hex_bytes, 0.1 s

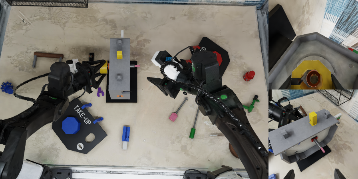R 74 749 294, -72 52 47, 53 -3 85, 57. L -108 873 356, 71 36 60, -1 -85 53, 46. Camera 1002, 1 95 30, 100 -1 0

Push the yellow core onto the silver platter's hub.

800800800800800800621800800800800800800FFF
